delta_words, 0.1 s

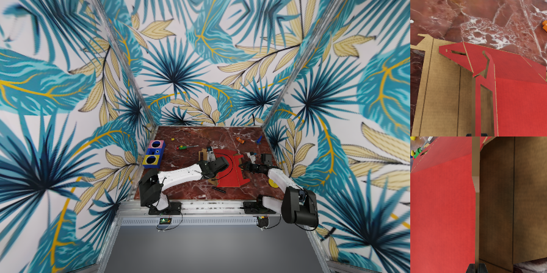R 272 792 359, -72 58 39, 64 77 3, 2. L 69 705 365, 15 65 74, 96 -26 4, 5. Camera 890, 1 78 63, 100 -2 0

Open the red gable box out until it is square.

R left 7 up 4 near 18 tipleft 2 close 2 L right 6 near 15 tipleft 12 close 5
